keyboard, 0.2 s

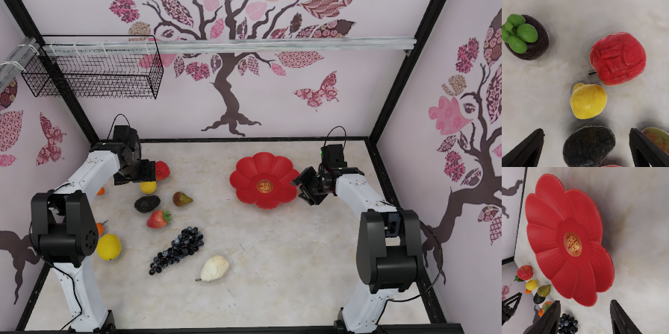R 148 775 549, -46 78 43, 58 63 -51, 49. L -372 786 602, -6 92 38, 99 0 14, 81. Camera 889, 0 77 64, 100 0 0

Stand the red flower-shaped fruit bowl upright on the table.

R> a2 f22 w3 k1 e1 l1 L> x1
